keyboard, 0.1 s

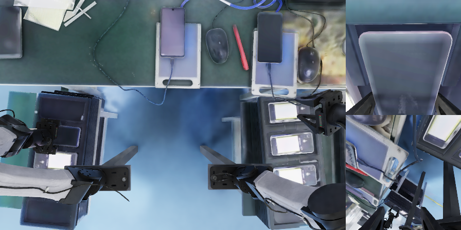R 377 608 41, -40 88 24, 33 39 -86, 52. L -438 859 -50, 1 100 0, 11 0 99, 80. Camera 705, 2 100 3, 100 -2 0

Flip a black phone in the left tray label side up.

R> a10 r1 w5 i1 q1 j1 x2 L> r13 w1 x13
